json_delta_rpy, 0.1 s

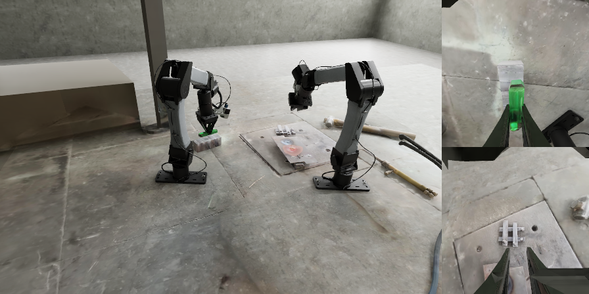R 380 -177 144, 59 7 -80, 8 -100 -4, 29. L 241 226 82, 3 -8 -100, -84 -55 2, 19. Camera -862 96 675, 85 6 -52, 7 -100 0

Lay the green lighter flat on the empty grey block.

{"right": {"grip": 0.33}, "left": {"grip": 0.14}}
